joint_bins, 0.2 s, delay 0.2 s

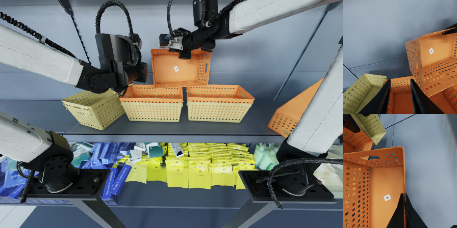R joints 34 96 81 -2 -10 -82, 421 12 303, 69 67 -29, 34 6 94, 2. L joints -41 70 33 31 -38 7, 346 145 245, 100 -5 -8, -6 -98 -18, 38. Camera -156 2 351, 83 2 -56, 1 -100 -1

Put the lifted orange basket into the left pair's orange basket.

128 129 130 125 126 128 0 122 157 139 152 120 134 112
